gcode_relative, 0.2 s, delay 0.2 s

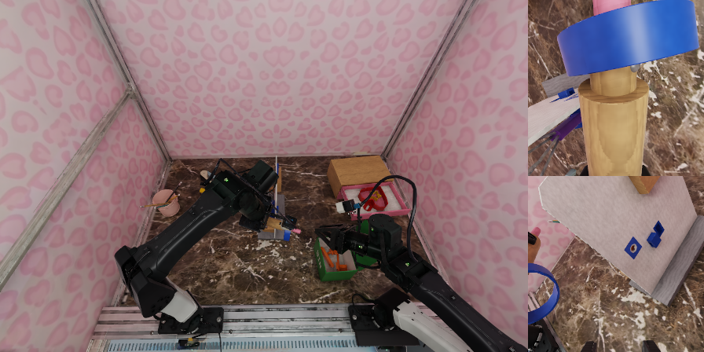R 205 -112 217, 52 77 -37, 51 -63 -59, 30. L 226 65 255, 20 -27 -94, -88 38 -30, 27. Camera -114 59 873, 64 1 -77, -1 -100 -2

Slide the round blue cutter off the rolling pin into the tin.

T1 G91 G1 X-6.7 Y3.0 Z2.1 A1.4 B-1.4 C1.2 S29.6
T2 G91 G1 X0.0 Y0.0 Z0.0 A0.0 B0.0 C0.0 S16.8
